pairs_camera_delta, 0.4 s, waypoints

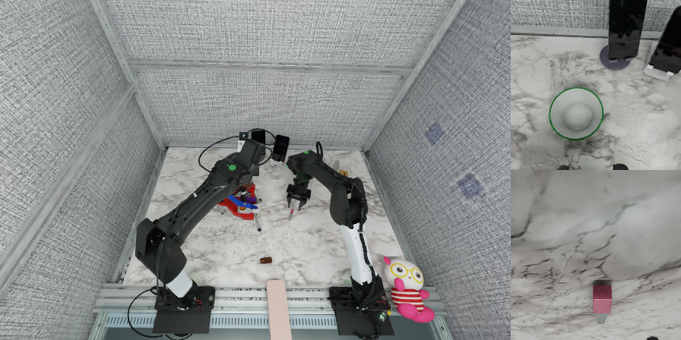R 173 163 940, -15 86 49, 94 27 -19, 39. L -39 -29 790, -2 -22 98, 100 -1 2, 26. Camera 882, 2 -62 -79

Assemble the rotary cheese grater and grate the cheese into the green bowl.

R: position x=-5 y=+20 z=+22 rotation rx=+0.4 ry=+0.4 rz=+0.8 grip=-1 | L: grip=+1
